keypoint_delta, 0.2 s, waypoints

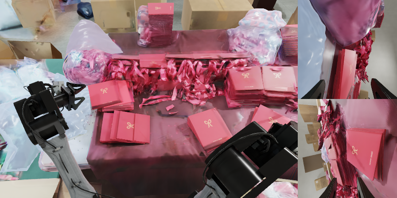R 469 626 386, 58 45 68, -30 89 -34, 33. L -309 682 629, 65 28 70, 25 -96 15, 74. Camera 749, 0 76 65, 100 0 0

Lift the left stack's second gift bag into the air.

R500500500501496501498504498 L506499503505494495504503494
